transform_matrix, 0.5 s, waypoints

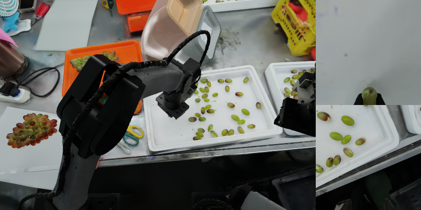R 207 -352 191, 15 -5 -99, -35 -94 -1, 34. L 309 -55 37, -4 3 -100, -74 -67 0, 15. Camera 50 -29 654, 43 3 -90, -1 -100 -4
right matrix: 0.924 -0.352 0.152 0.207 -0.348 -0.936 -0.050 -0.352 0.160 -0.007 -0.987 0.191; gripper: 0.034
left matrix: 0.673 -0.739 -0.036 0.309 -0.738 -0.674 0.034 -0.055 -0.049 0.004 -0.999 0.037; gripper: 0.015

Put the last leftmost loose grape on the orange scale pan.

right matrix: 0.924 -0.351 0.154 0.207 -0.348 -0.936 -0.050 -0.352 0.161 -0.007 -0.987 0.192
left matrix: 0.660 -0.751 -0.006 0.334 -0.751 -0.660 0.012 -0.038 -0.013 -0.004 -1.000 0.159; gripper: 0.013
